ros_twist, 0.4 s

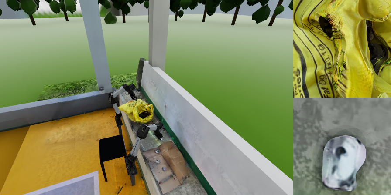R 419 -130 33, 25 10 -96, 24 -97 -4, 64. L 280 398 325, 49 -1 -87, -3 -100 -1, 95. Camera -127 -1185 1433, 28 78 -56, 94 -34 0

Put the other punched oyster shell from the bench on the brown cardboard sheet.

right_twist: {linear: {x: 0.000, y: -0.001, z: -0.002}, angular: {x: -0.01, y: 0.01, z: 0.01}}
right_gripper: {position: 0.064}
left_twist: {linear: {x: 0.000, y: 0.000, z: 0.000}, angular: {x: 0.00, y: 0.00, z: 0.00}}
left_gripper: {position: 0.095}
